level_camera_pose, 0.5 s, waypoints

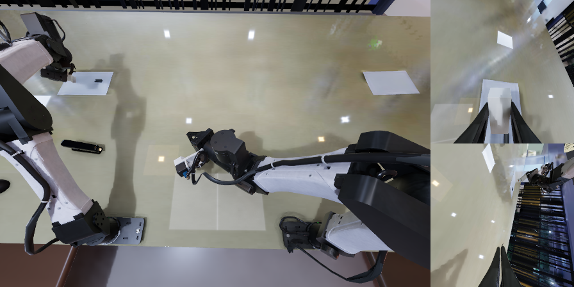R -78 454 231, -72 32 62, -24 -95 21, 0. L -616 434 488, -78 57 27, 1 -41 91, 30. Camera 549, 0 91 41, 100 0 0
R480614308428532562476405521000 L346608372422557527501459591030

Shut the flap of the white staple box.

L388598357462580547537467587018
